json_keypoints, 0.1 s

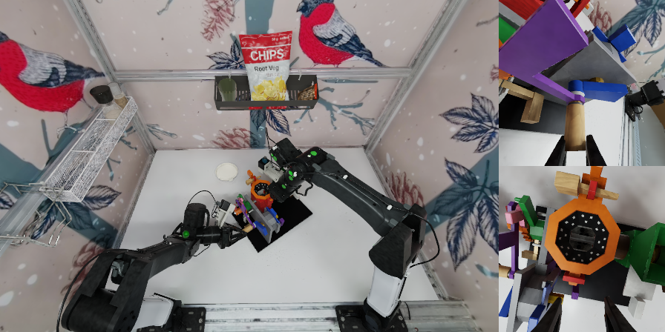R 351 -33 182, 24 24 -94, 71 -71 0, 41. L 243 91 89, 18 -91 -37, -61 -40 69, 17. Camera -51 62 798, 65 0 -76, -1 -100 -1
{"right": {"points": [321.9, -62.3, 295.0, 329.1, -11.6, 182.3, 372.2, -54.9, 182.0]}, "left": {"points": [221.8, 200.0, 132.9, 231.8, 83.2, 101.3, 254.6, 98.0, 75.7]}}

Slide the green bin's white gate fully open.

{"right": {"points": [321.8, -62.5, 294.9, 328.7, -11.2, 182.2, 372.5, -55.3, 182.0]}, "left": {"points": [224.1, 198.7, 134.3, 239.6, 85.4, 96.8, 251.7, 93.3, 83.1]}}
